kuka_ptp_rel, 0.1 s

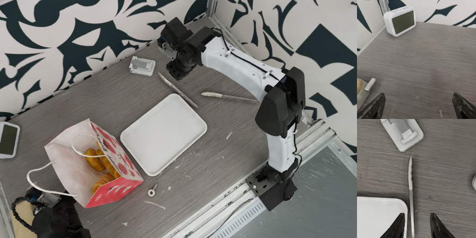R joints 11 122 111 -57 0 0, 493 -212 127, 36 6 -93, 19 -98 1, 35. L joints 5 92 21 46 -6 -4, 381 352 69, 89 17 -43, 20 -98 3, 92. Camera 157 0 756, 27 -17 -95, -55 -83 0

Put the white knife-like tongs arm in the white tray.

R: PTP_REL {A1 0.00, A2 0.00, A3 0.01, A4 0.01, A5 -0.06, A6 -0.01}
R: GRIP(34.4)
